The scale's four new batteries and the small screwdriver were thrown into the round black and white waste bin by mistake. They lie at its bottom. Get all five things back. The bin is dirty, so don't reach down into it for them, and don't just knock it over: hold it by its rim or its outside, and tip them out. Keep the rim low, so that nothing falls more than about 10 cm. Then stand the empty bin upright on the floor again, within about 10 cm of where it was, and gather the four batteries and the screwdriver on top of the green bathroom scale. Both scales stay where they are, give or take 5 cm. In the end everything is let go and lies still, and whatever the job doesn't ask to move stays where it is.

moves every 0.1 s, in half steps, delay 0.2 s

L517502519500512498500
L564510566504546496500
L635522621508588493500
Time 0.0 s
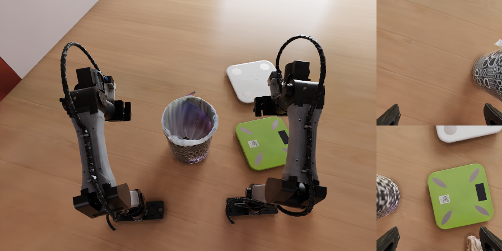C558 R569654362498589546600501502093 L430653359501589545600496504093

L712530658517626487500
L667516617517598487500
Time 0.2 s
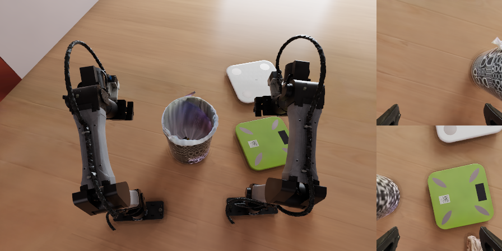C558 R569654362498589546600501502093 L435655363506590543600496494093

L688514596523604481500
L688506570527598480500
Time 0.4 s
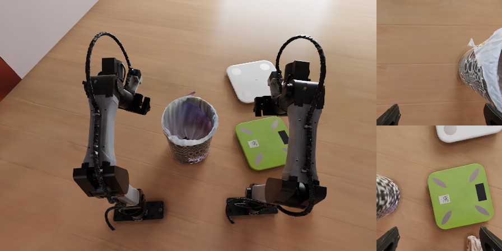C558 R569654362498589546600501502093 L451660376522590538593493463093

L683502558527590480500
L624502532517560483500
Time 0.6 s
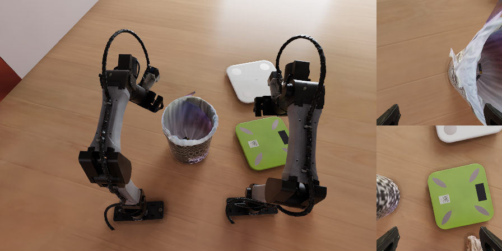C558 R569654362498589546600501502093 L467662384536587534578492438093

L553490513511530489500
L513476509511512491500
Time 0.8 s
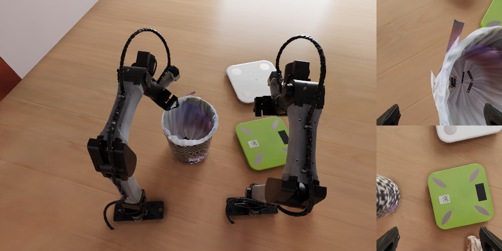C558 R569654362498589546600501502093 L479665386544585529565491425093

L510476507508508493500
L508484504506506494500
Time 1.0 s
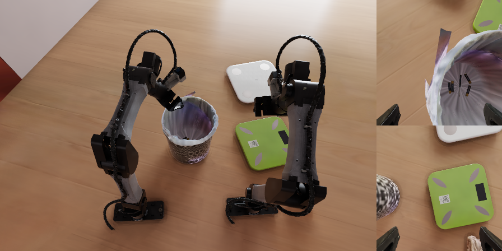C558 R569654362498589546600501502093 L483665387548584527560492420093

L506484502504504494500
L506486502502502494500
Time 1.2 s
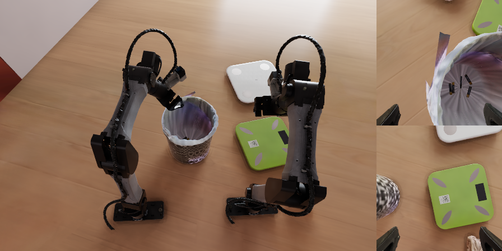C558 R569654362498589546600501502093 L483665387548583528559493420093

L504490502
L502496500
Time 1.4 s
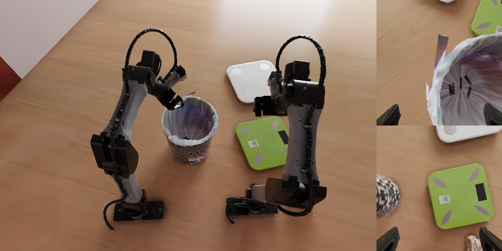C558 R569654362498589546600501502093 L483663388550582528558493419093

hold
hold
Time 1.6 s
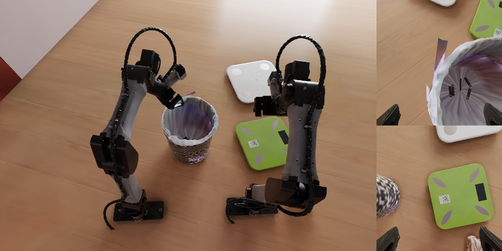C558 R569654362498589546600501502093 L484662388551581529558493419093

hold
L498504500
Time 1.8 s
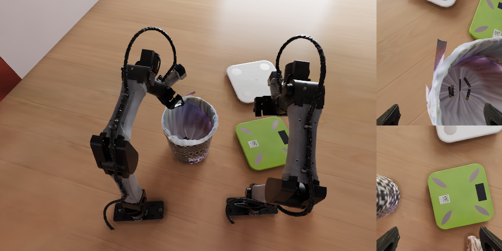C558 R569654362498589546600501502093 L484662388551581529558492419093

L500504500
L500504500
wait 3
L499530508500500502460
L501556518500500502460
L507576518498500502474
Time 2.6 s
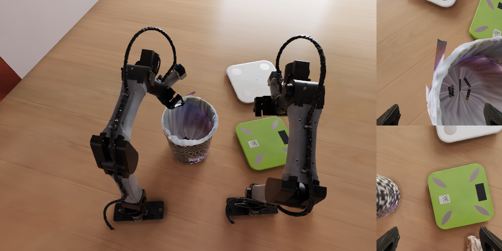C558 R569654362498589546600501502093 L484662388551581529558493419075

L511574519502500500494
L511552519
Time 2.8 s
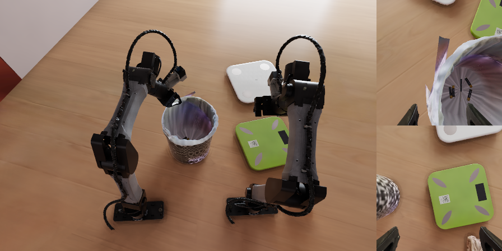C558 R569654362498589546600501502093 L484669388551582527558491419052

L511536517
L509512515506500500500
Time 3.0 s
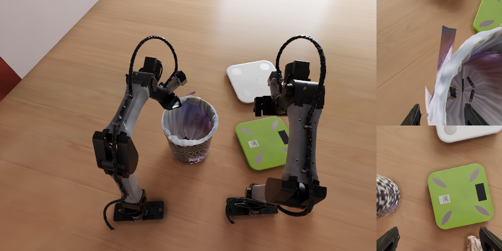C558 R569654362498589546600501502093 L484675389551582526558490419049

L507506508
L506506502502500500460
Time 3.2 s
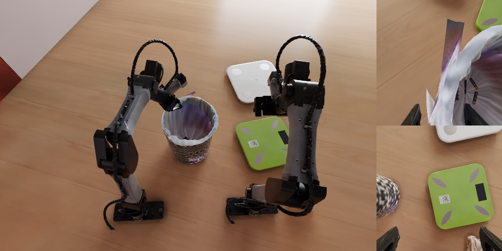C558 R569654362498589546600501502093 L484676391551581528558492419049

L504506500500500500460
L504508500500500502471
